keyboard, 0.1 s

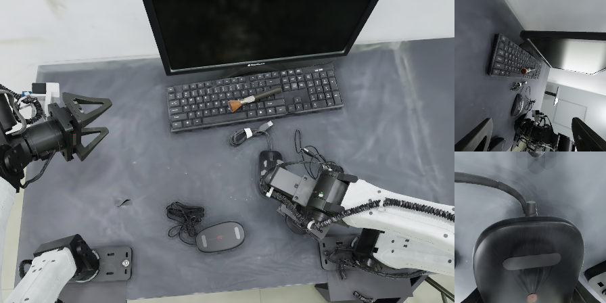R 167 801 104, 1 100 -1, 80 -1 -60, 61. L -239 625 270, 72 43 55, 33 -90 27, 83. Camera 821, 0 95 31, 100 0 0

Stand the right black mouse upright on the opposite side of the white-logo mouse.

R> a1 r3 j1 x13
